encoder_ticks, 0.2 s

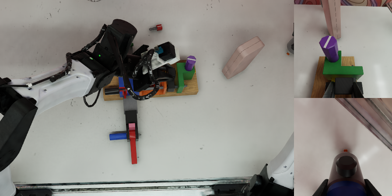R joints -22 133 121 -79 -1 26, 415 -476 80, -1 1 -100, -76 -65 0, 50. L joints -40 113 67 5 40 28, 308 -92 98, 4 -87 -50, -100 -5 2, 22. Camera 0 0 854, 31 -5 -95, -3 -100 4
1792,3562,3419,1153,2039,2348,50,1594,3334,2812,2104,2506,2372,22

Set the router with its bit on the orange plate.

1792,3562,3419,1153,2039,2348,7,1588,3347,2809,2128,2500,2374,0
